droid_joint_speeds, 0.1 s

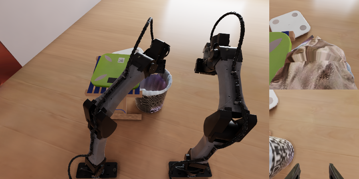R joints -12 97 111 -70 -3 0, 404 -305 309, 55 -6 -83, -18 -98 -5, 47. L joints -42 113 127 -58 -23 -22, 423 -60 336, 76 -15 -63, -18 -98 1, 75. Camera -128 26 830, 62 1 -78, -1 -100 -2

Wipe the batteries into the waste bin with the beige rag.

[0.00, 0.00, 0.00, 0.00, 0.00, 0.00, 0.49, 0.52, -0.62, -0.83, 0.22, 0.15, 0.21, 0.23]
